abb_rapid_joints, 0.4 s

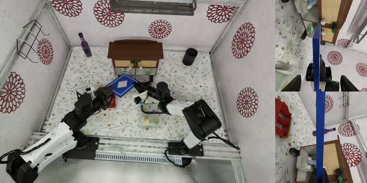R joints 33 97 36 51 -30 -76, 321 8 169, 45 88 -11, 30 -3 95, 7. L joints -33 40 22 3 2 -99, 244 133 203, 78 -56 -26, 30 -3 95, 59. Camera -122 -21 935, 46 1 -89, 5 -100 1
T_ROB_R: MoveAbsJ [32.9,96.7,36.3,51.4,-29.6,-75.8], vmax, fine, tool0;
T_ROB_R: g_MoveTo 6.8;
T_ROB_L: MoveAbsJ [-33.3,40.0,21.6,2.7,2.2,-98.5], vmax, fine, tool0;
T_ROB_L: g_MoveTo 58.9;

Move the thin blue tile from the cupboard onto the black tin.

T_ROB_R: MoveAbsJ [32.9,96.7,36.3,51.6,-29.6,-75.8], vmax, fine, tool0;
T_ROB_R: g_MoveTo 0.0;
T_ROB_L: MoveAbsJ [-32.8,30.2,21.5,-6.7,3.1,-98.2], vmax, fine, tool0;
T_ROB_L: g_MoveTo 59.9;
